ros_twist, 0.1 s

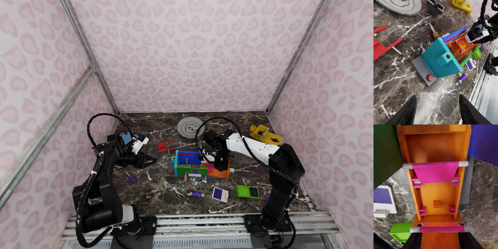R 256 -121 83, 1 -12 -99, 98 -19 3, 42. L 253 233 167, 25 -78 -57, -58 -59 55, 57. Camera -140 64 874, 66 -1 -75, -2 -100 0

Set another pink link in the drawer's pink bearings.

right_twist: {linear: {x: -0.006, y: -0.007, z: -0.010}, angular: {x: -0.04, y: 0.05, z: 0.00}}
right_gripper: {position: 0.000}
left_twist: {linear: {x: 0.000, y: 0.000, z: 0.000}, angular: {x: 0.00, y: 0.00, z: 0.00}}
left_gripper: {position: 0.059}
